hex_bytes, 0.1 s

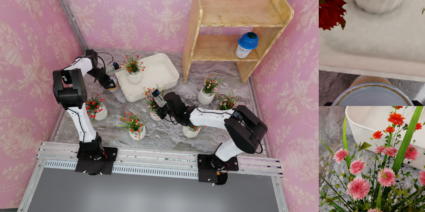R -9 792 448, -61 57 55, 66 -3 75, 19. L -282 841 635, 37 90 21, 54 -2 -84, 73. Camera 902, 1 87 49, 100 -1 0

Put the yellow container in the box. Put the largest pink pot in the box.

8B280076C7FD7F47FCFFF8687FA6D880E811803A78
